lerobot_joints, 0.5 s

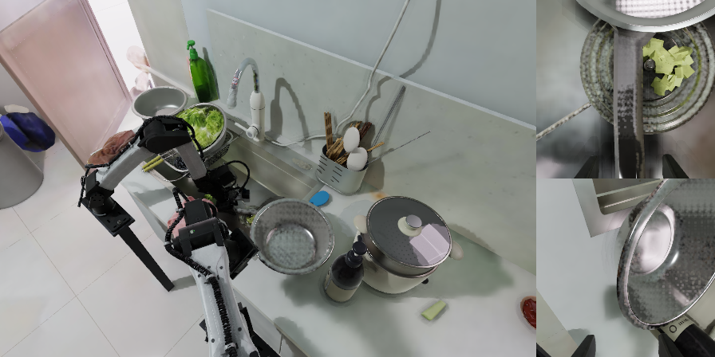R joints 61 51 48 -77 31 -20, 143 -233 149, 52 -14 -84, 83 -18 54, 45. L joints -28 148 65 16 11 23, 365 81 -202, 25 -35 -90, -81 -59 1, 45. Camera -53 -462 812, 48 41 -77, 64 -77 -1
{"right_j1.pos": 60.7, "right_j2.pos": 51.3, "right_j3.pos": 47.5, "right_j4.pos": -77.2, "right_j5.pos": 31.2, "right_j6.pos": -19.6, "right_grip.pos": 48, "left_j1.pos": -27.5, "left_j2.pos": 147.9, "left_j3.pos": 65.4, "left_j4.pos": 15.9, "left_j5.pos": 11.2, "left_j6.pos": 23.4, "left_grip.pos": 48}

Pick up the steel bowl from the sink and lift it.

{"right_j1.pos": 47.9, "right_j2.pos": 51.5, "right_j3.pos": 33.7, "right_j4.pos": -54.1, "right_j5.pos": 27.7, "right_j6.pos": -35.3, "right_grip.pos": 48, "left_j1.pos": -27.4, "left_j2.pos": 143.8, "left_j3.pos": 63.8, "left_j4.pos": 12.3, "left_j5.pos": 11.0, "left_j6.pos": 23.5, "left_grip.pos": 49}
